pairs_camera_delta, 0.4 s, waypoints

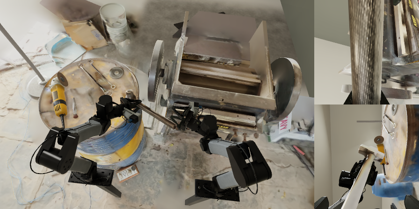R 79 43 912, -84 -46 28, -1 53 85, 92. L -89 -2 945, 86 -28 42, 0 83 56, 27. Camera 988, 2 -52 -85

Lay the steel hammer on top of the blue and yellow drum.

R: rotation rx=+0.1 ry=+0.0 rz=+0.0 grip=+1 | L: position x=-87 y=-32 z=+18 rotation rx=-38.8 ry=-6.4 rz=-28.3 grip=-27
